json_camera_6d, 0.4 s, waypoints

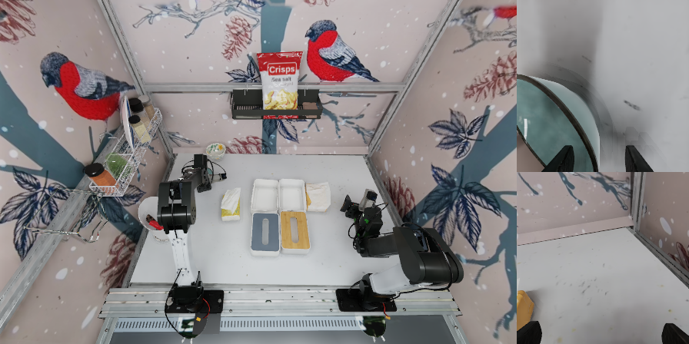R 433 123 908, 24 -58 78, 96 25 -11, 91. L -277 57 1065, -17 18 97, 26 96 -13, 40. Camera 873, 0 -66 -75
{"right": {"position": [0.433, 0.123, 0.908], "rotation": [0.131, -0.775, -0.618, 0.961, 0.253, -0.114], "gripper": 0.091}, "left": {"position": [-0.277, 0.057, 1.065], "rotation": [0.952, -0.226, 0.207, 0.256, 0.958, -0.133], "gripper": 0.040}}

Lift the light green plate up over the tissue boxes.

{"right": {"position": [0.433, 0.123, 0.908], "rotation": [0.131, -0.775, -0.618, 0.961, 0.253, -0.114], "gripper": 0.091}, "left": {"position": [-0.277, 0.057, 1.065], "rotation": [0.952, -0.224, 0.208, 0.255, 0.958, -0.133], "gripper": 0.000}}
